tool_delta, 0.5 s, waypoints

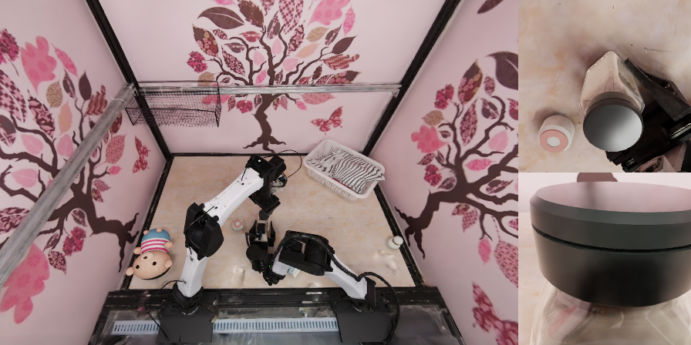R 20 859 411, 9 6 99, 100 -3 -9, 62. L 19 724 418, 4 100 2, 68 -1 -74, 70. Camera 897, 0 77 63, 100 0 0

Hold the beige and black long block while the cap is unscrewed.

R499501494498501502501 L506498494502502498499
